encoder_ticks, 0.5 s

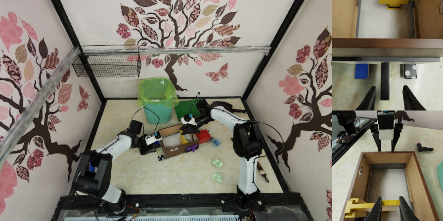R joints 19 120 95 -60 -61 -84, 343 -32 145, -25 84 -48, 96 28 0, 26. L joints -15 88 48 -29 31 52, 283 142 70, 16 -57 -81, -96 -29 1, 39. Camera -124 62 889, 64 0 -76, -2 -100 -1
2266,3411,3129,1369,1352,1090,26,1882,3048,2598,1714,2403,2643,39

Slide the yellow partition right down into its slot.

2268,3419,3132,1363,1373,1086,22,1882,3049,2600,1715,2408,2642,40
